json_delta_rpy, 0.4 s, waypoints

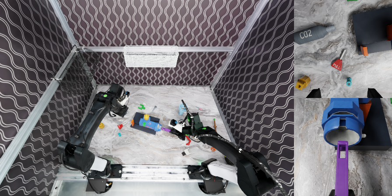R 227 -113 106, 24 72 -65, 95 -31 0, 11. L 307 215 227, 33 -8 -94, -44 -89 -8, 53. Camera -104 45 890, 62 1 -79, 1 -100 0

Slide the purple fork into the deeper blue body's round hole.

{"right": {"position": {"x": 3.2, "y": 9.5, "z": 0.3}, "rotation": {"roll": 0.1, "pitch": -0.1, "yaw": 0.1}, "grip": 0.00}, "left": {"position": {"x": 0.2, "y": 0.0, "z": 0.0}, "rotation": {"roll": -0.1, "pitch": -0.1, "yaw": 0.0}, "grip": 0.58}}
